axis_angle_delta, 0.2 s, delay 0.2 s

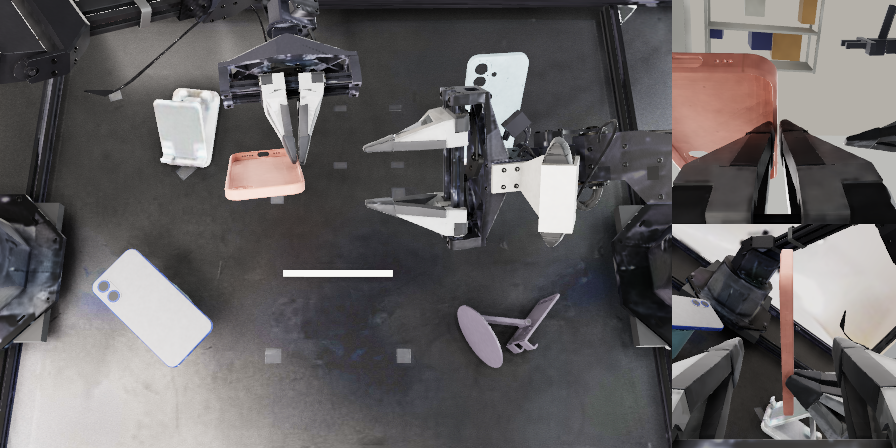R 44 -40 261, -10 99 3, 79 6 61, 49. L 94 42 200, -99 -12 -12, 13 -99 -7, 2. Camera -160 -7 805, 28 1 -96, 0 -100 -1

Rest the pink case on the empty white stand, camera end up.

right position: -0.2 1.6 0.0; rotation: 0.72 0.13 0.68 2.0; gripper: 5.0
left position: 0.0 0.0 0.0; gripper: 0.0
